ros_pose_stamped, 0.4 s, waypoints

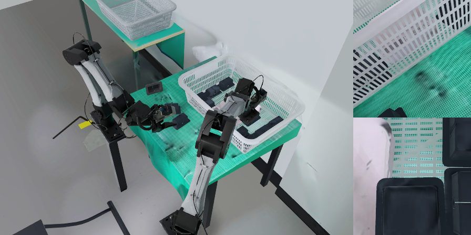R 502 -49 102, 58 11 -81, 8 -99 -7, 34. L 214 97 126, 91 -21 -35, -35 -84 -41, 49. Camera -263 -656 1124, 37 56 -74, 84 -55 0
right_pose: {position: {x: 0.5022, y: -0.0490, z: 0.1020}, orientation: {x: -0.950, y: -0.029, z: -0.308, w: 0.047}}
right_gripper: {position: 0.0338}
left_pose: {position: {x: 0.2136, y: 0.0972, z: 0.1260}, orientation: {x: -0.775, y: 0.275, z: -0.566, w: 0.065}}
left_gripper: {position: 0.0491}

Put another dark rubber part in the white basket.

right_pose: {position: {x: 0.5096, y: -0.0548, z: 0.1020}, orientation: {x: -0.948, y: -0.024, z: -0.313, w: 0.042}}
right_gripper: {position: 0.0296}
left_pose: {position: {x: 0.2131, y: 0.1291, z: 0.1144}, orientation: {x: -0.853, y: 0.120, z: -0.506, w: 0.049}}
